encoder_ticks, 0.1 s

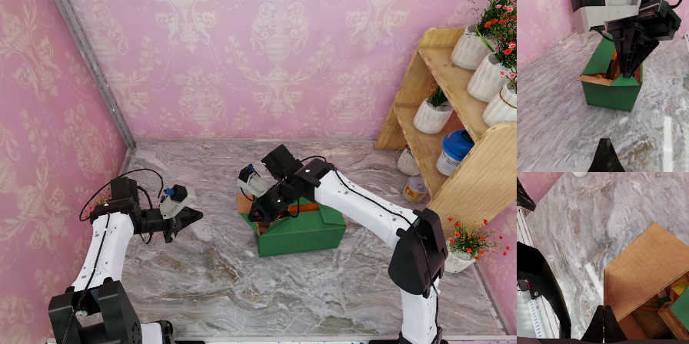R joints 44 114 105 -52 -28 -1, 298 86 178, -3 62 -79, 78 -48 -40, 2. L joints 15 77 57 -53 64 72, 288 225 204, 35 -84 -41, -92 -38 1, 0. Camera -117 69 891, 62 0 -78, 0 -100 0
2545,3341,3240,1451,1734,2032,2,2219,2929,2702,1446,2781,2864,0

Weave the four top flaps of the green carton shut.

2520,3403,3306,1383,1626,1986,0,2219,2929,2702,1446,2781,2864,0
